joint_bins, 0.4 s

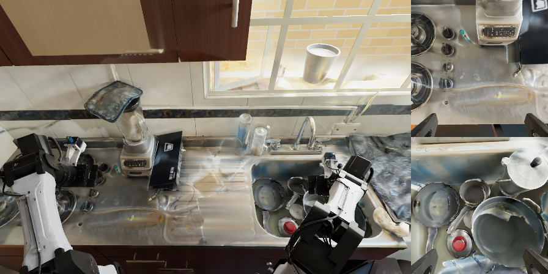R joints -42 91 69 -35 -16 -33, 329 -479 327, 56 -14 -82, -12 -99 9, 93. L joints 33 76 90 -76 17 29, 271 357 466, 53 0 -85, 0 -100 0, 94. Camera -116 -62 1043, 70 4 -71, 2 -100 -3

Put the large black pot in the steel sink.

125 130 149 104 130 129 255 128 128 128 128 128 128 255
